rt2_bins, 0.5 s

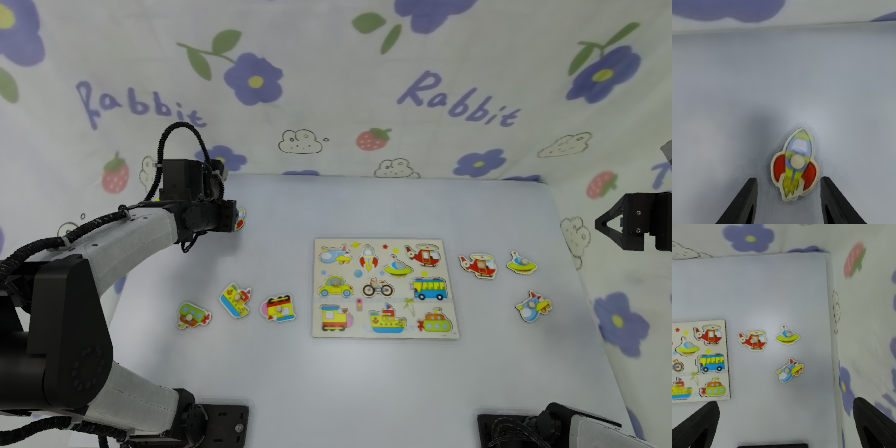R 272 -359 302, 46 -2 -89, -3 -100 1, 94. L 419 317 49, 54 -4 -84, -7 -100 1, 45. Camera 56 50 678, 48 1 -88, 3 -100 0

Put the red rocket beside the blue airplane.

0 128 128 128 128 128 128 1 128 128 128 128 128 128 136
